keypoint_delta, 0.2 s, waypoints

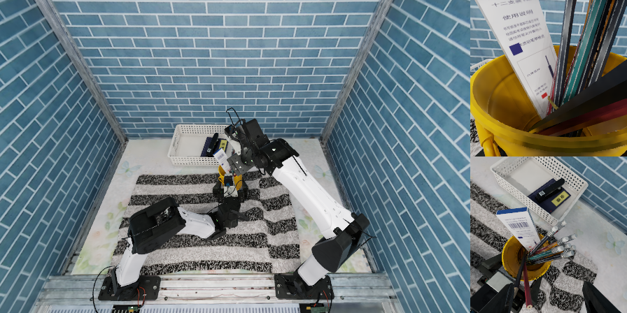R 24 570 477, -26 75 60, 80 -19 57, 71. L -13 733 490, 2 4 100, 100 -8 -1, 91. Camera 871, 0 76 65, 100 0 0

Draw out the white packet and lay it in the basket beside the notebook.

R476510509509509492500510490 L509529496474523502515503497
